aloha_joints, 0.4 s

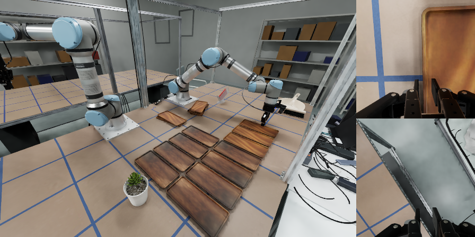R joints -49 -89 88 -89 -89 -19, -286 -799 349, 0 -1 -100, -86 50 -1, 22. L joints -78 -138 -68 -61 90 13, 785 409 24, 0 0 -100, 1 -100 0, 22. Camera 958 -691 592, -61 62 -50, 72 70 0
[-1.355, -2.409, -1.191, -1.057, 1.570, 0.229, 0.25, -0.857, -1.550, 1.544, -1.557, -1.546, -0.325, 0.25]

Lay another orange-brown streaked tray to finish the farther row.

[-1.354, -2.383, -1.179, -1.094, 1.570, 0.230, 0.25, -0.857, -1.550, 1.544, -1.557, -1.546, -0.325, 0.25]
